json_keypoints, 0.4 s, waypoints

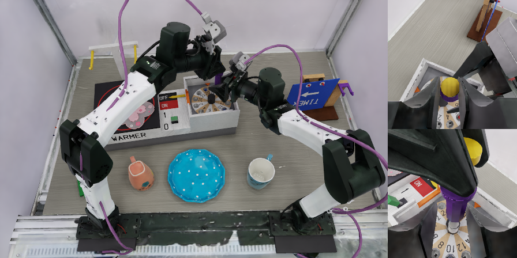R 393 -50 238, 60 79 -7, 80 -60 4, 35. L 395 -57 318, 48 -81 -34, -86 -50 0, 22. Camera -193 7 938, 51 2 -86, -1 -100 -3
{"right": {"points": [320.1, -145.4, 245.7, 370.6, -33.4, 236.4, 414.7, -66.8, 238.6]}, "left": {"points": [338.1, 40.4, 358.9, 377.2, -67.5, 318.2, 413.1, -46.5, 318.3]}}

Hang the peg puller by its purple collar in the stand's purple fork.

{"right": {"points": [319.9, -149.4, 232.7, 371.7, -38.2, 221.4, 415.8, -72.8, 222.2]}, "left": {"points": [338.1, 40.4, 358.9, 386.5, -62.0, 318.2, 403.8, -52.0, 318.3]}}
